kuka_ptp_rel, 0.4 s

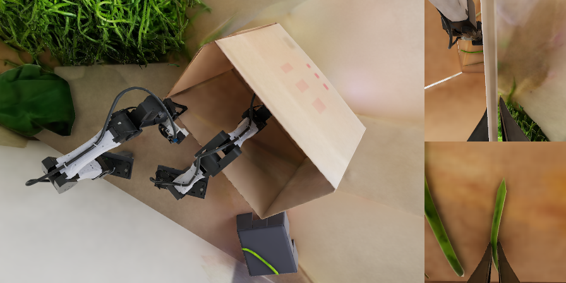R joints -37 143 79 13 2 0, 437 -498 87, 49 -40 -77, -61 -79 2, 7. L joints -42 99 78 -34 13 88, 315 -156 341, 28 -53 -80, -64 51 -57, 8. Camera 372 -441 1367, -14 15 -98, 20 -96 -18

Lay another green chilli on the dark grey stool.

R: PTP_REL {A1 -0.84, A2 -13.86, A3 -10.30, A4 -4.36, A5 -0.14, A6 0.45}
R: GRIP(4.0)
L: GRIP(0.0)
